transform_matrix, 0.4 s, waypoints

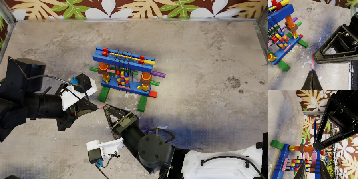R 217 71 186, 75 66 -7, 8 2 100, 24. L 219 115 196, 22 -75 -62, -95 -32 6, 2. Camera -6 -5 720, 48 1 -88, 1 -100 -1
right matrix: -0.656 0.078 0.751 0.217 0.754 0.020 0.657 0.071 0.037 0.997 -0.072 0.186; gripper: 0.024
left matrix: 0.241 -0.945 0.219 0.219 -0.574 -0.321 -0.753 0.115 0.783 0.055 -0.620 0.196; gripper: 0.002

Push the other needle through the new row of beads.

right matrix: -0.659 0.085 0.747 0.223 0.750 0.010 0.661 0.078 0.048 0.996 -0.070 0.187; gripper: 0.025
left gripper: 0.000
